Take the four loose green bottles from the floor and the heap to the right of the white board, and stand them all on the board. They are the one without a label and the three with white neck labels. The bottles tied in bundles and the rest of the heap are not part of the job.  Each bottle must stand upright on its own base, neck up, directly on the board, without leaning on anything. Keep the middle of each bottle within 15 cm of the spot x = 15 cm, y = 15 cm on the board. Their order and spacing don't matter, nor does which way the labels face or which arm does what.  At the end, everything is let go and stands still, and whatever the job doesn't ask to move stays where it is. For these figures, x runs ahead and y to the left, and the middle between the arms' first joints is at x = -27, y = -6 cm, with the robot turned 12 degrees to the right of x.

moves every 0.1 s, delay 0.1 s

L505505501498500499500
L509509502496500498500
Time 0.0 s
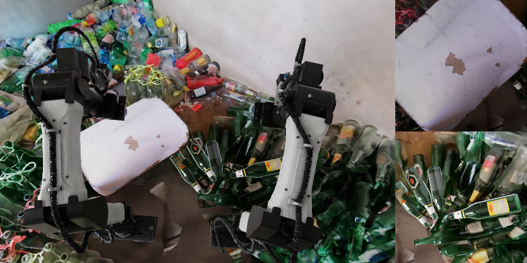C558 R558637347501588547600503491094 L436637355503589546600500493094

L522523504491499496500
L532535506486497494500
L541546508482495495500
L544550510481492496500
L546551510483489499500
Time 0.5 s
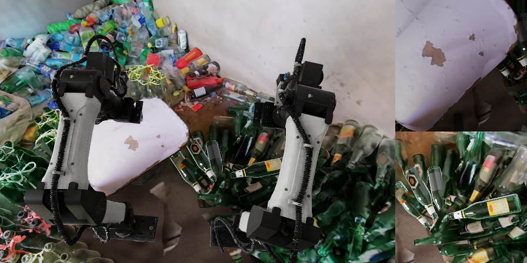C558 R558637347501588547600503491094 L449648356509595531599494490094

L546551509485487501500
L545550509488486504500
L544550509490485506500
L544551509493485507500
L544551509496484508500
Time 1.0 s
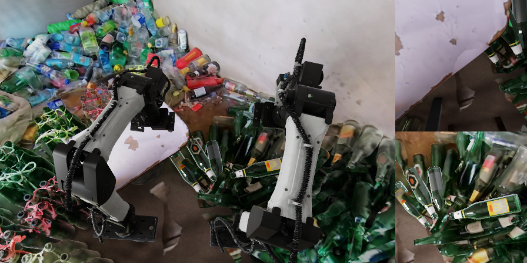C558 R558637347501588547600503491094 L468667357505599512600496497094

L544552508499484509500
L544552509502483509500
L543553508505483509500
L542554509507482508500
L541555509510482507500
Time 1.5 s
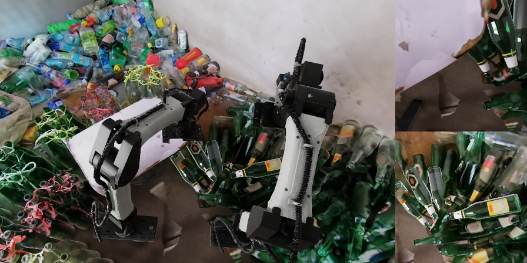C558 R558637347501588547600503491094 L488689358494600508599505509094

L540556511513481506500
L537558513515481505486
L535560515516481504486
L528563519517482502492
L524563522519483501500
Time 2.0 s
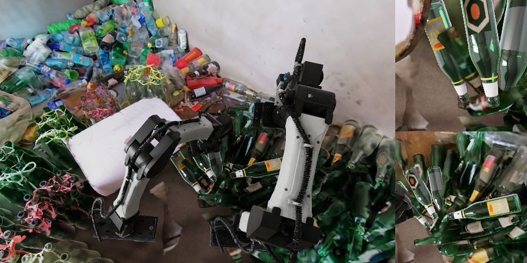C558 R558637347501588547600503491094 L508715359485597519596509527081

L516557525518485500500
L508552525516488500500
L499540523511491500500
L494531521508494501500
L491521516506496501500
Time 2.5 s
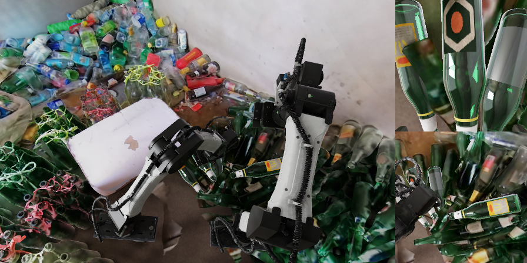C558 R558637347501588547600503491094 L514736365484594531592503540081

L488516513504497502500
L487511510502497503500
L486509505501498505500
L487509501500498505500
L487508500500499505500
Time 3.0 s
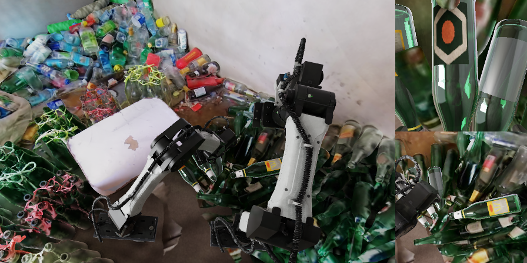C558 R558637347501588547600503491094 L514739369486593534591498542081

L487508500500499506500
L487508499499499506500
L486508499499499506500
L486508499499499506500
L487508499499499506500
L486508499499499506500
L486508499499499506500
L486508499499499506500
L486508499499499506500
L486508499499499506500
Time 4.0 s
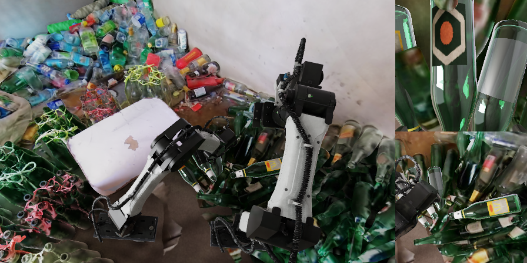C558 R558637347501588547600503491094 L514740369486593534591498542081

L488507499499499505500
L491504499500499504500
L495501499
L496500498
L497500498
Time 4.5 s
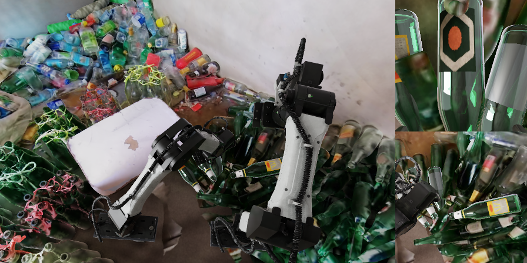C558 R558637347501588547600503491094 L512741369483592535590500543081

L497500497
L498500497
L498500497
L498500497
L498500497
L498501497
L497506499
L497511500
L496521503
L497528508499499500500
L499530513
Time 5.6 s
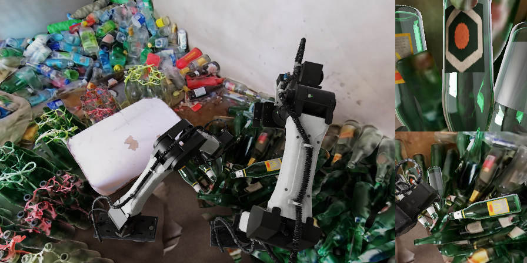C558 R558637347501588547600503491094 L510746368480592533590504543081

L503529517501499497500
L508524519503500496500
L509522519503501495500
L506522515502501496500
L502523512
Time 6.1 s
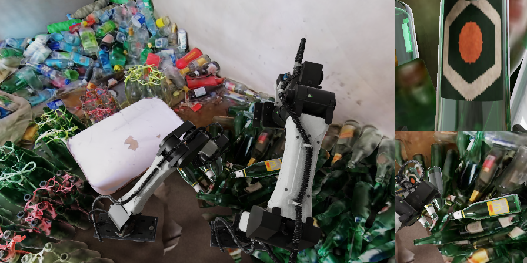C558 R558637347501588547600503491094 L508758372479592533589504545081

L503519511
L503516509
L503511508
L503508507
L503505506
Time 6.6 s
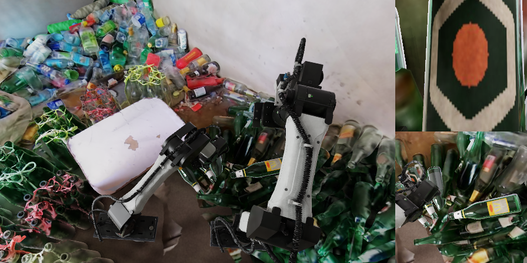C558 R558637347501588547600503491094 L508765374480592533589503545081

L503505505
L503505505
L503505505
L504505505
L504505505
L503505504
L502505504
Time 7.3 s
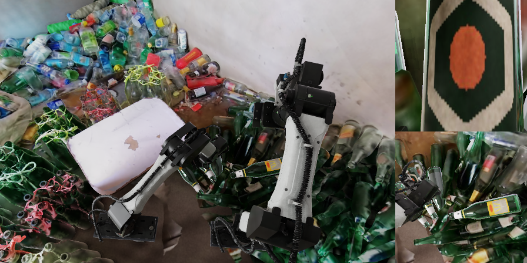C558 R558637347501588547600503491094 L508765374480592533589504545080

L502505504
L502505504
L502505504500501498490
L502506504500500498490
L501505503500500499488
L500505502499500499493
L499505501499500499488
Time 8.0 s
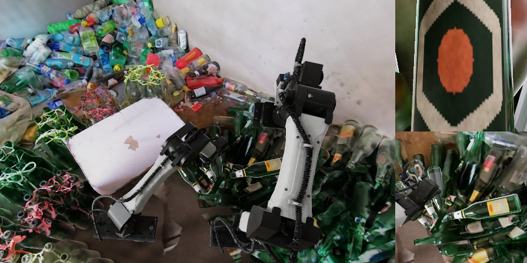C558 R558637347501588547600503491094 L509765375481592534590502544068

L498505500499500500491
L498505500499500500460
L497505500499500500460
L497505500499500500460
L497505500
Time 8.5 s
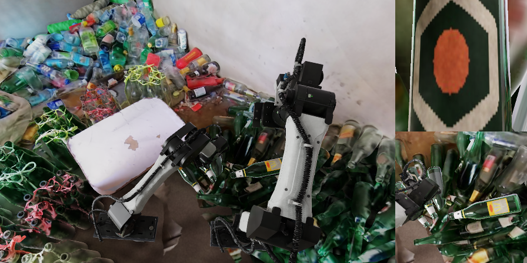C558 R558637347501588547600503491094 L509765375482592534590501544063

L497505500
L499501496
L502496492
L506487484
L509479476
L512466469
L516454463
L520436468497504500490
L522421479497508498490
L525407497499512493490
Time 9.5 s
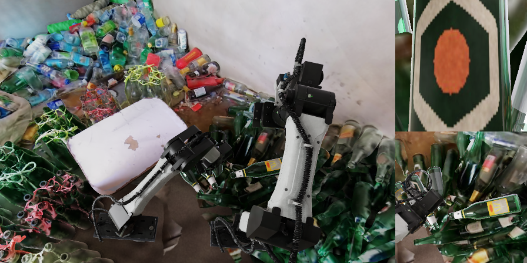C558 R558637347501588547600503491094 L511759363480593531591506540063

L529398510501515489490
L525396519503516486490
L517399522502516485490
L504404525502512484490
L496406527502510483490
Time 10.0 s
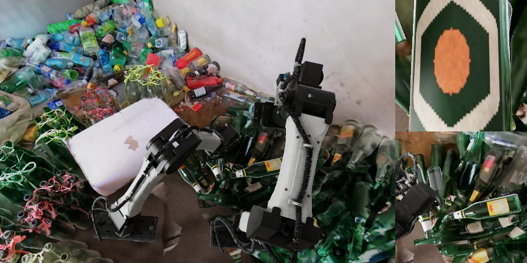C558 R558637347501588547600503491094 L519733365494595531596497527063

L490407528502505480490
L487406528502501477490
L481408528501494474490
L476408528500489472490
L474413526499484471490
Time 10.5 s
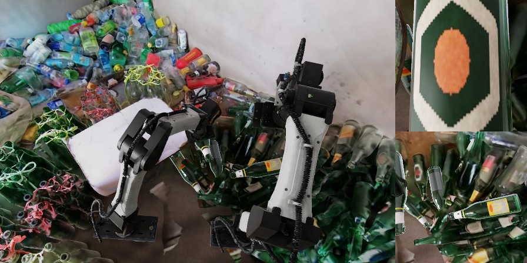C558 R558637347501588547600503491094 L507710376511597523593482531063

L469418523499480471490
L466428516496477472490
L465435510494475473490
L464442507491474473490
L468444505491474472490
